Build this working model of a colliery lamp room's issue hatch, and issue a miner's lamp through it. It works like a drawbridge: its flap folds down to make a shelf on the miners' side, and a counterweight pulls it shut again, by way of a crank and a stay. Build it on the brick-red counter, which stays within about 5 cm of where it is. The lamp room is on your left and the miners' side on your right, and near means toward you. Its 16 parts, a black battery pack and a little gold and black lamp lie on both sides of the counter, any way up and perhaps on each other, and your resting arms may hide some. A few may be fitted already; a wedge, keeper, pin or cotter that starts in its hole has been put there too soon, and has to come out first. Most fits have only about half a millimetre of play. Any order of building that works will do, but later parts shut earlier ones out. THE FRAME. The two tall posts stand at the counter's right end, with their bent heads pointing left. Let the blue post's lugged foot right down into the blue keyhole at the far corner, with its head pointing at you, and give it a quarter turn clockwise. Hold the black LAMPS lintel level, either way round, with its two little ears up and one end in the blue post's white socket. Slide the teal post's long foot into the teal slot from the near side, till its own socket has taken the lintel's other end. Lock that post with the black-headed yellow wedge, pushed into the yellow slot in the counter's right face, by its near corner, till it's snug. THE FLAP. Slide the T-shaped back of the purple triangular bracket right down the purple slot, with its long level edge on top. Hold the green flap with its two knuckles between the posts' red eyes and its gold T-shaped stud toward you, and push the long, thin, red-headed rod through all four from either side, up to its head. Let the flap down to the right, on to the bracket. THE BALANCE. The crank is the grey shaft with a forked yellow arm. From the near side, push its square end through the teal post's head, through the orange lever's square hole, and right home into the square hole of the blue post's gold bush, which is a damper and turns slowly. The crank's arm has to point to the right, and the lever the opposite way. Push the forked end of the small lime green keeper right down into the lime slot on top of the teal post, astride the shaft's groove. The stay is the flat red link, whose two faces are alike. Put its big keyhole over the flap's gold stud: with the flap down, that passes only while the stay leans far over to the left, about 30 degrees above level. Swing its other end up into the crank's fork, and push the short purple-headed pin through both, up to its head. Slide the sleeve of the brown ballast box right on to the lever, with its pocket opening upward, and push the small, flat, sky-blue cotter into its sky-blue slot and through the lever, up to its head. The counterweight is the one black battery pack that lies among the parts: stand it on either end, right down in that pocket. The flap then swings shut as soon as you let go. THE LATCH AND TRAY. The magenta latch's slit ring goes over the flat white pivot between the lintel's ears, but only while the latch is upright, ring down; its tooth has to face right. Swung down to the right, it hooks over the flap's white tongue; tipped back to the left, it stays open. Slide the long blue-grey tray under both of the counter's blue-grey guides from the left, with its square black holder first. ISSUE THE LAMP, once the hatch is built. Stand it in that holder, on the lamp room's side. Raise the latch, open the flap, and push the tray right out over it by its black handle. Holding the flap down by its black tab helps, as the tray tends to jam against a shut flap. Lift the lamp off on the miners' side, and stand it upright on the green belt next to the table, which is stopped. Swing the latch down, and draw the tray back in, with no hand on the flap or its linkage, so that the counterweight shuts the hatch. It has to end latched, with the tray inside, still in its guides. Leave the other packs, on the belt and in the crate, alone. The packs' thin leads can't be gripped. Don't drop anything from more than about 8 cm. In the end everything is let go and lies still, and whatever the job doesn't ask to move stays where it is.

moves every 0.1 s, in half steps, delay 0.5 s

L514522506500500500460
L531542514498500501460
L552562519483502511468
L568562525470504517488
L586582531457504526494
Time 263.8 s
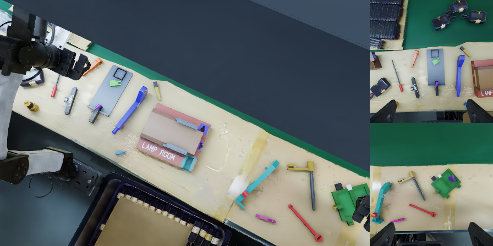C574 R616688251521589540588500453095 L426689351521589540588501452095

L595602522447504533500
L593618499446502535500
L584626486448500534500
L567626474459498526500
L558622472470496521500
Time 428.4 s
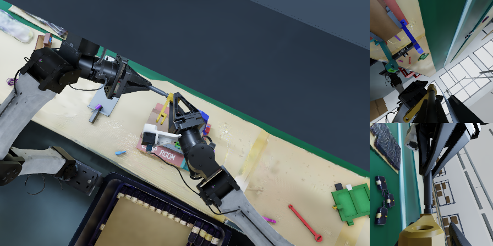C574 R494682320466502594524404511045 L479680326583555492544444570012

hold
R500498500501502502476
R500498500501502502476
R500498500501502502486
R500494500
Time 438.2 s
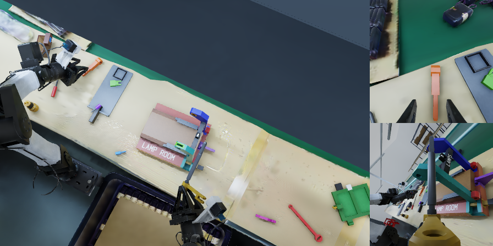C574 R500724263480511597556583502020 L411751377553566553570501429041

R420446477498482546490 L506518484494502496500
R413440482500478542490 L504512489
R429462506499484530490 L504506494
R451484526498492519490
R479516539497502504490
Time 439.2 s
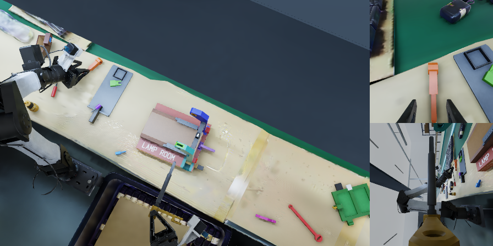C574 R480711252461497592496600502020 L412753375555565552569501427041

R488516503499500494490
R488516503498500492490
R490514503499500494490
R496508500
R498506501
R500504500
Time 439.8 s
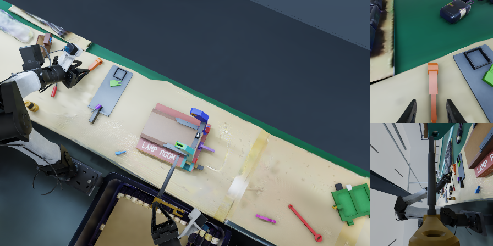C574 R481713256464498593497600501020 L412753375555565552569501427041

hold
hold
hold
L509508505
L520516508501500502500
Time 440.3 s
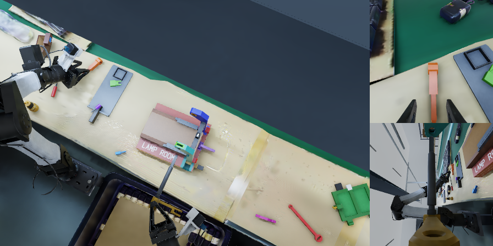C574 R480715256464499593499600501020 L412753375555565552569501427041

L522522514
L522524518
L511520523
L507516523503496505500
L506512522503496505500
L506510522503496505500
L503506521504496503500
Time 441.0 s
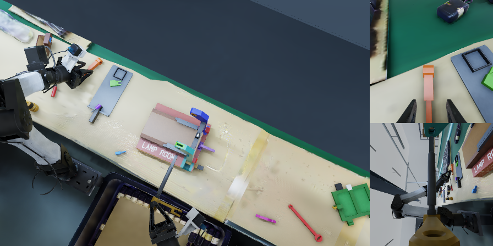C574 R480715256464499593499600501020 L415756376556565551567499426041

L499504521504496503500
L495500518504496505500
L496498515503498505500
L497498512
L496498511
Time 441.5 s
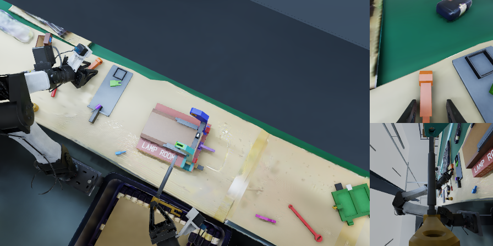C574 R480715256464499593499600501020 L418760378556566550568499426041

L496498511
L496498511
L496498511
L496498506
hold
hold
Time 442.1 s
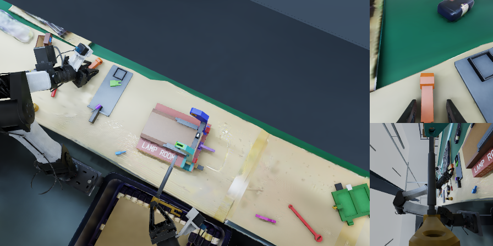C574 R480715256464499593499600501020 L418760379556565551568500427041

hold
hold
hold
L500498500502500499460
L501498502502500499460
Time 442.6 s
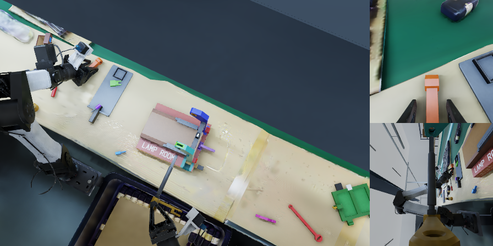C574 R480715256464499593499600501020 L417760380554566552568501427041

L500498500502500499480
L500498500502500499487
L500498500502500499487
L500498500502500499487
hold
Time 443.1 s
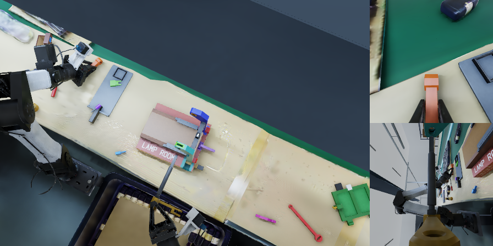C574 R480715256464499593499600501020 L417760380554566552568501427013

hold
hold
hold
hold
hold
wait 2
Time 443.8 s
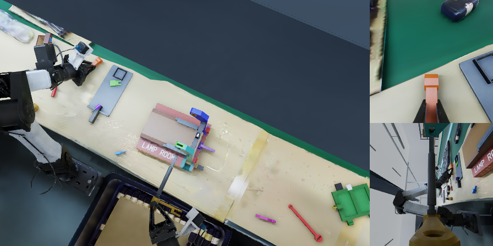C574 R480715256464499593499600501020 L417760380554566552568502427013

hold
R501500506499498498490 L500474500
R503500510 L499450498
R506500517 L495434480
R508500521 L491424469504500503490
R507500514 L489428436
R504498507 L489440405
L506446370494502501490
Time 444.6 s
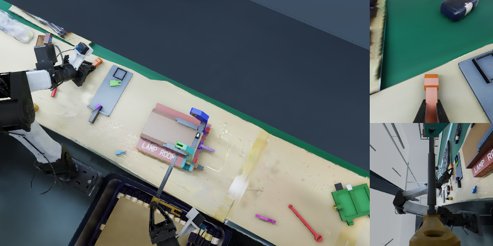C574 R480715256464499593499600501020 L417759379554567551568500427013

L521442356494504501490
L545440351493504499490
L563444351491504500490
R504498500 L587456360487520500490
R504496500 L595470367479532503490
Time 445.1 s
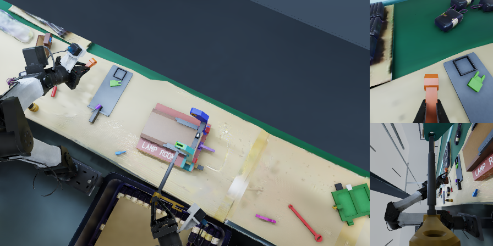C574 R481715259464499593500600501020 L416744368553565555570504429013

R504494498 L602482386477546507490
R502490499 L608482398478556511490
R502492499 L618470418487562511490
L625466432495564512490
L633466449496564511490
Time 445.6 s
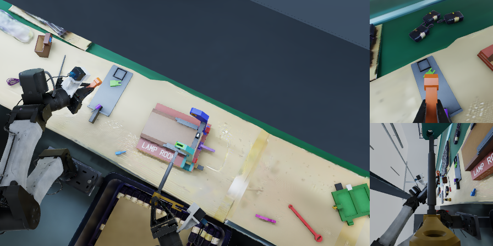C574 R481716259463501593502600500020 L431728341561560552559509420013

L638466459500564509490
L642464471505562506490
L643462475508564503490
L630458479510560497490
L614460482507558496490
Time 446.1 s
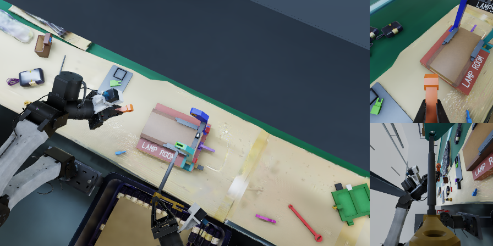C574 R481715259463500593500600500020 L458724321573568510513500401013

L584472481506544499490
L564480480503532501490
L547484482503520501490
L543484488501512502490
L534488506
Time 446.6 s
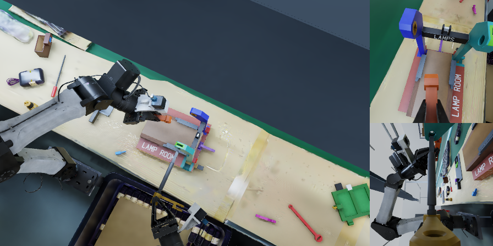C574 R481715259463500593500600500020 L487719316568571480473499404013

L526492521501502502490
L512496521
L505498511
L499496507
L499494507
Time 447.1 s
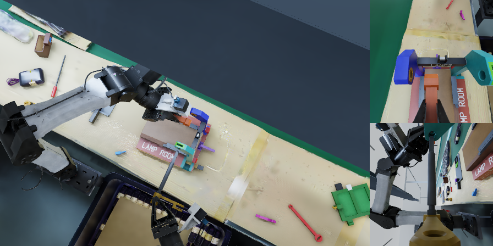C574 R481715259463500593500600500020 L499717314565570472460500408014

L501494506
L501494506
L501496506
hold
hold
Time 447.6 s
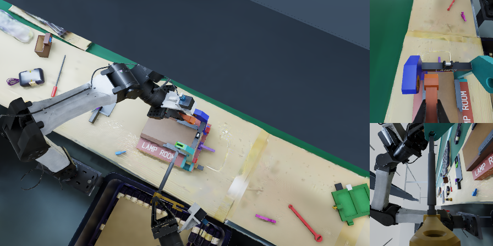C574 R481715259463500593500600500020 L500717315564571471460499408014

hold
hold
hold
hold
R504502503501498502490
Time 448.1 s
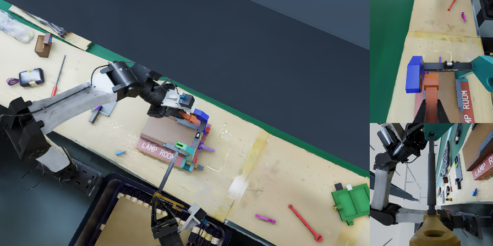C574 R481715259463500593500600500020 L500716316564571472460500408014

R507502505502498504490
R505500506
R503494505503498505490
R497492504503498505490
R496494502
R499496503
R499496503
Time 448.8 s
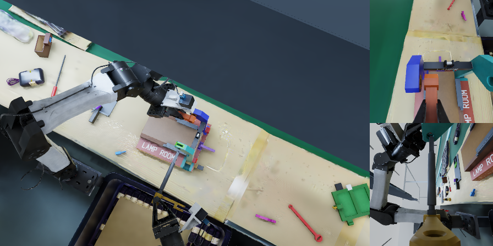C574 R482716259463500593501600500020 L500716316564571471460500408014

R499498503
R499500503
R499502503
R500504504
R500504504
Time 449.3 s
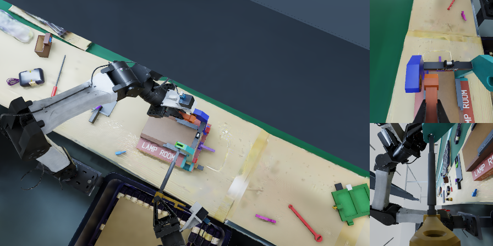C574 R482715260463499593498600501020 L500716316564571471460500408014

R500506504
R499506503
R499506503
R500506504
R501506506
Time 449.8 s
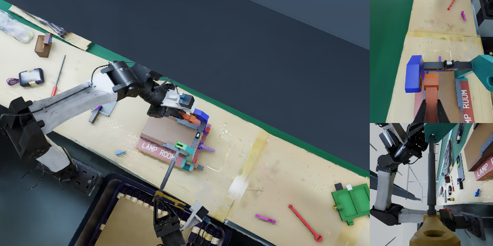C574 R482714260462498593497600501020 L500716316564571471460500408014

R501506506
R501506506
R504504507
R504504507
R503504505
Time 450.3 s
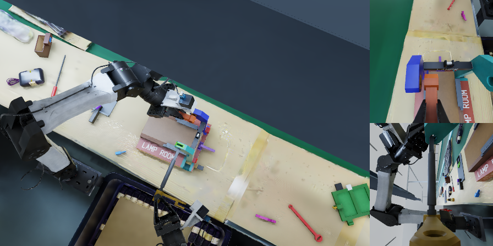C574 R482714261462498593497600501020 L500716316564571471460500408014

R502504504
R501504502
R501504502
R501504502
R501504502
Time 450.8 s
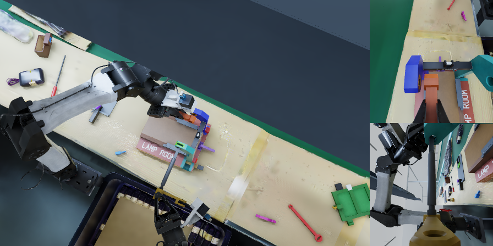C574 R483714262462498592497600501020 L500716316564571471460500408014

R501504502
R501504502
R500504500
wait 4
R504500507
R507500514
R507498514
R507498514
R505498515
R503498512
R507498514
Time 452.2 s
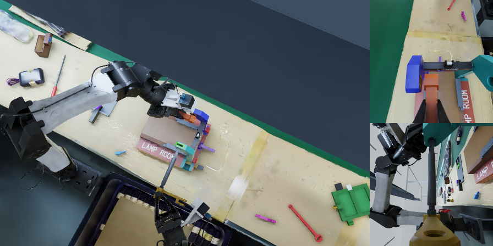C574 R483715263463498593498600501020 L500716316564571472460500408014

R507498514
R505498511
R506496513
R504496513
R506496513
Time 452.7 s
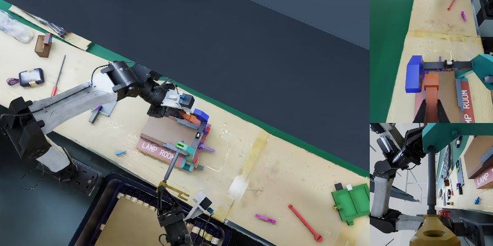C574 R485715267463499593499600501020 L500716316564571472460500408014

R507496514
R508496516
R507496514
R509496518
R505496515
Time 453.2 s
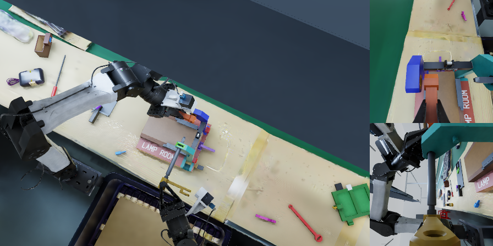C574 R486715270463499593499600501020 L500716316564571472460500408014

R506496513
R505494515
R506494517
R505494515
R505494515
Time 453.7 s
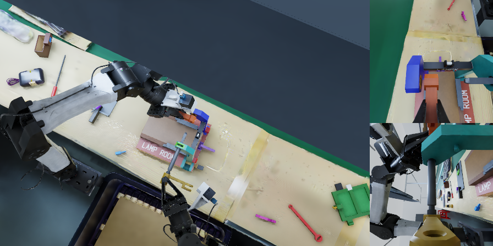C574 R487715273462499593500600501020 L500716316564571472460500408014

R505496515
R506494517
R507494519
R505496520
R504496518
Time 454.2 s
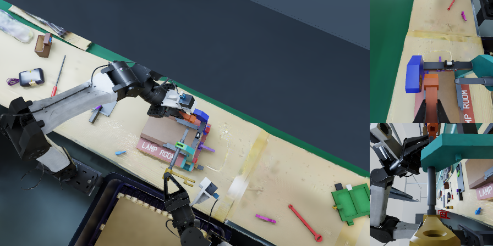C574 R489715276462499592500600501020 L500716316564571472460500408014

R503496514
R500496509
R498496505
R498496505
R498496505
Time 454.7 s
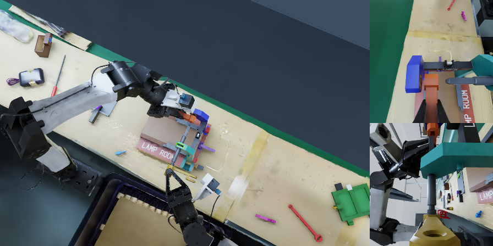C574 R490715279462499592500600501020 L500716316564571472460500408014

R498496505
R498496505
R497496504
R498496501
R500496500
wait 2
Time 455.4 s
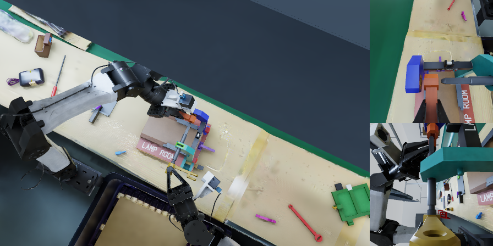C574 R490715280462499592499600501020 L500716316564571472460500408014

R499498503502502499490 L501500502
L502500504
R498500505 L503498505
R501500506 L501500506
R503500505 L500502504
R504500505 L497506504
L497506504
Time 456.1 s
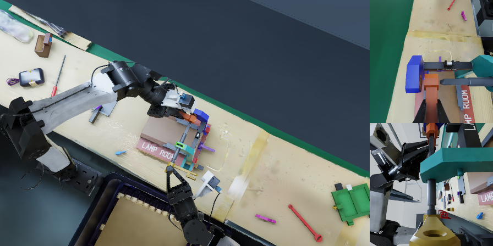C574 R490715280462499592499600500020 L500716316564571472460500408014

L497506504
L497506504
L497506499
L497504499
L496502497
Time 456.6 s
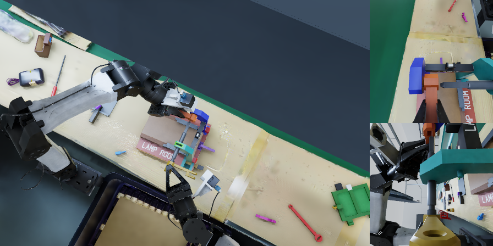C574 R490715281462499593499600501020 L501715317565571472460501408014

hold
hold
hold
R502500504
R506500508499502498490
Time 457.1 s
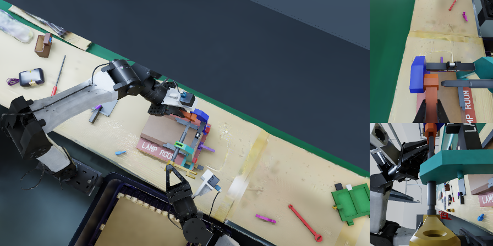C574 R490715281463499593499600501020 L501716317564571472460500408014

R508500512
R507500514
R506500517
R507500519
R508500521
R510500520
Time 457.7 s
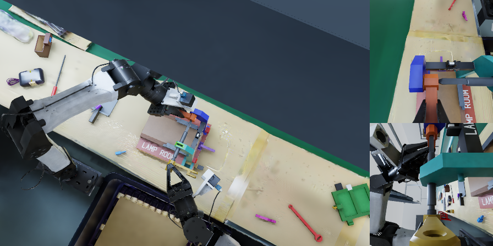C574 R491715282463499593499600501020 L501716317564571472460500408014

R510498520
R510500520
R508500521
R508500521
R507500519
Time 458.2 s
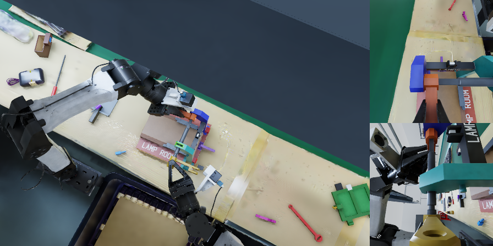C574 R492715285463499593499600501020 L501716318564571472460500408014

R509500518
R509498518
R511500519498504501490
R513500518498506501490
R515500517498508501490
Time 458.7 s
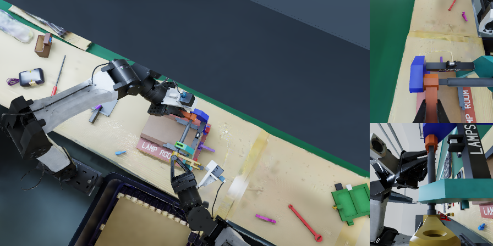C574 R494715288463499593500600501020 L501716317564571472460500408014

R514500515500508500490
R513500514500508500490
R513500514500508500490
R515500513500508500490
R515500513500508500490
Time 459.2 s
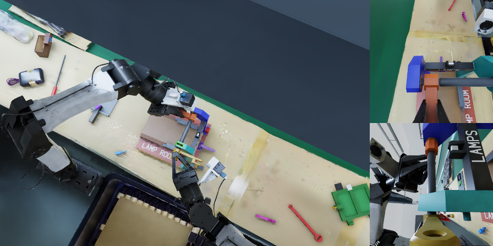C574 R494715290463499593500600501020 L501716317564571472460500408014

R515500513500508500490
R515500513500508500490
R513500514499508498490
R515498513499508498490
R515496513499506498490
R516494514499506498490
R516492514499506498490
R516494514499506498490
R516494514499506498490
R516494514499506498490
R516492514499506498490
R516494514499506498490
R516494514499506498490
R516494514499506498490
R516494514499506498490
R516494514499506498490
R516494514499506498490
R509480509501504506490
R503468505503500512490
R503470505502498513490
R501470502500496513490
R503470501500500513490
R503470501499504512490
R503470501503506510490
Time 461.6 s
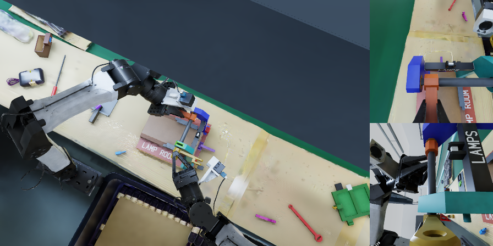C574 R495715291463499593499600501020 L501716318565571472460501408014

R504470503504506509490
R505470502506504508490
R504470503511502508490
R504470503509500509490
R504470503509496509490
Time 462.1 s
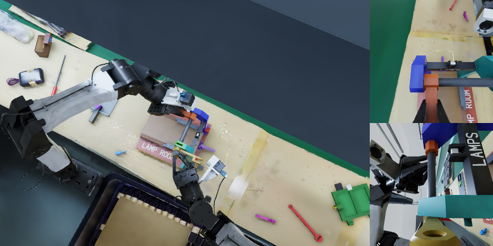C574 R494715291463499593499600500020 L501716318565571472460501408014

R504470505506496508490
R504470505504494509490
R504470505504498509490
R504470505504500509490
R504470505504500509490
R504470505504500509490
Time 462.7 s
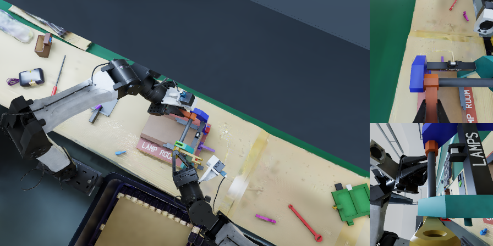C574 R494715291463499593499600501020 L501716318565571472460500408014

R504470505504500509490
R504470505504500509490
R504470505504500509490
R504470505504500509490
R504470505504500509490
R504470505504500509490
R494476496504496507528 L502500499499500498520
R486482489503490505528 L500500500500500500520
R486482489503490505524 L503500501502500499517
R478484482503488505500 L507496505505500496500
R481486469503488505500 L503486512505500493500
R486486458503488505500 L494478516505500493500
R494486443503488505500 L481464520504500494500
R503486429503488505500 L471452523504500494500
R508476420506486499500 L460436528505500493500
R511470421511486495500 L454430525506500495500
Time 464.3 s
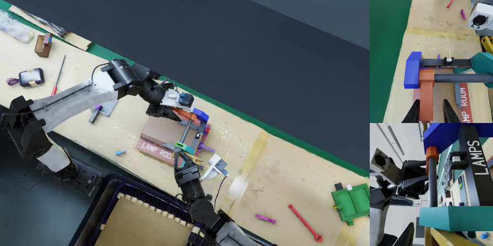C574 R496715293465499594498600501047 L499717317562572470460497408032

R520470426515482480500 L449430523505502496500
R524474430517478467500 L445434520
R532478429521472452500 L442446522503502501500
R536484427522466440500 L439456521
R545496429521464430500 L432486529503496510500
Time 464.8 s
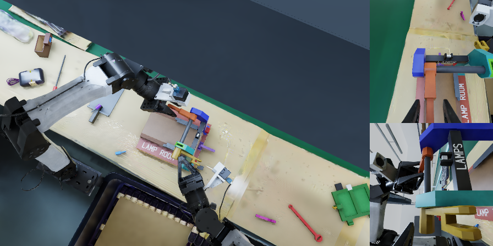C574 R500716284463500593502600501047 L494710320564572472461498408032

R548506430522462422500 L425510539503490516500
R552518433520458417500 L409542555504482522500
R553532434518456413500 L396564569510478529500
R553542441516456410500 L383588579510474535500
R550550442513454407500 L378600584512474539500
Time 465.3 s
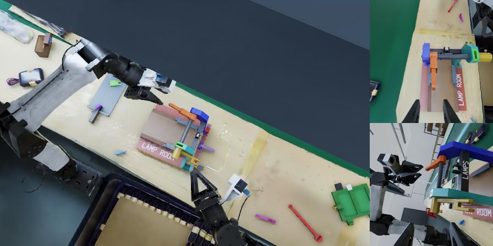C574 R511710275457499590527595514047 L484700326564572474463499407032

R546558449510452406500 L381610585514474538500
R544556454506450408500 L383616588516476537500
R533540462508448416500 L390622589515478535500
R524526466510446424500 L397622590517478534500
R510520471510446435500 L412620583513482531500
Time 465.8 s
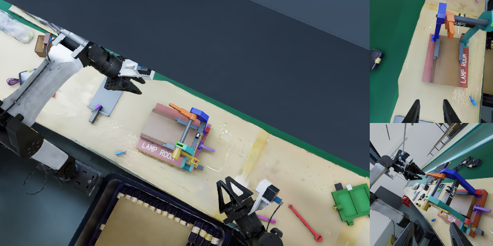C574 R531704270450506586565569532047 L465711338556581483478494403032

R503514474510450444500 L421614574511484528500
R495510480509454451500 L433594564511488523500
R496506487511458454500 L442580555511490522500
R486500485508464471500 L451568546507492519500
R477494480506470486500 L457564539506492517500
